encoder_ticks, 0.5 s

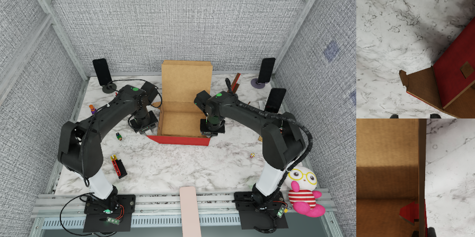R joints 34 102 78 -66 -1 39, 266 -121 84, -1 0 -100, -8 -100 0, 5. L joints -27 98 81 -72 5 -55, 271 152 122, -2 -8 -100, 47 -88 6, 26. Camera -144 30 856, 55 -1 -84, -2 -100 0
2440,3207,2934,1299,2042,2493,5,1743,3161,2965,1229,2104,1427,26

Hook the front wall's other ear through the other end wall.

2440,3207,2934,1299,2042,2493,0,1757,3179,2980,1221,2051,1320,28
